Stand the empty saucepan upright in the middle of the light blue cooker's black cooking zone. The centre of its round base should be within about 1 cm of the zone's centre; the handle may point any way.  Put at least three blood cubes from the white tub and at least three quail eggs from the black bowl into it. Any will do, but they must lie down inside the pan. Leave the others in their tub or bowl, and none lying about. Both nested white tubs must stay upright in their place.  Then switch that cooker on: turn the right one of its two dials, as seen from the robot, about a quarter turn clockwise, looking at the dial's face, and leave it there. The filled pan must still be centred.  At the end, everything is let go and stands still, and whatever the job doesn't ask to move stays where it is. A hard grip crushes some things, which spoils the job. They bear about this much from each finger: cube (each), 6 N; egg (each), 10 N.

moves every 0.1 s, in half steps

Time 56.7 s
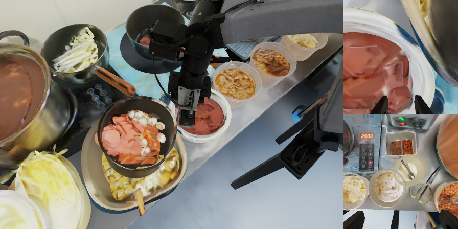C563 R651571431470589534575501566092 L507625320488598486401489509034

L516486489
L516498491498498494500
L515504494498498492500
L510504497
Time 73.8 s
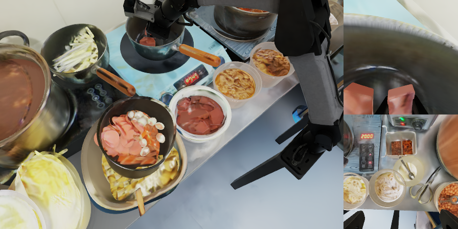C563 R651571431470589534575501566092 L480624391454581536521470593029

L501502498498500499506
L505506496
L507506496
L507506494
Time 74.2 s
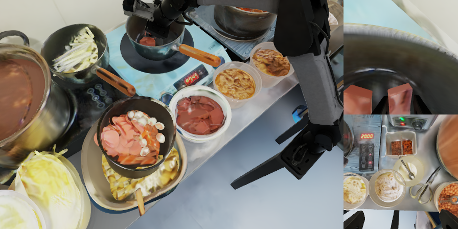C563 R651571431470589534575501566092 L480624391453581536521470593031

L518480484
L530452473
L547412460
L560372449
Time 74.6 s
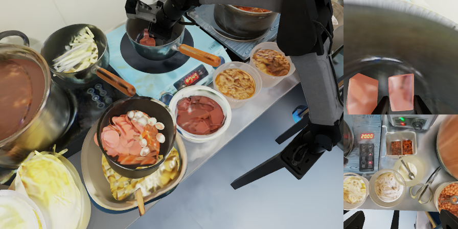C563 R651571431470589534575501566092 L484623388457584533519472594031

L566340440504500505500
L549370453506500507500
L552390443
L554420418496502501500
